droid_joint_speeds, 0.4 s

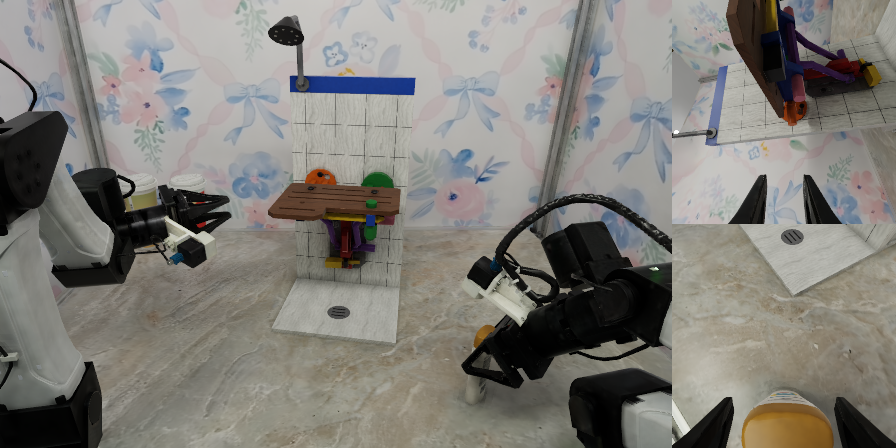R joints 10 20 18 -49 -24 -27, 146 -204 86, 48 51 -71, 73 -68 0, 74. L joints 8 89 31 68 69 93, 347 194 225, 48 -88 6, 19 3 -98, 25. Camera -317 18 484, 92 -2 -40, -2 -100 1

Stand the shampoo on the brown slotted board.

[-0.01, 0.01, -0.01, 0.00, 0.00, 0.00, 0.63, 0.00, 0.00, 0.00, 0.00, 0.00, 0.00, 0.74]
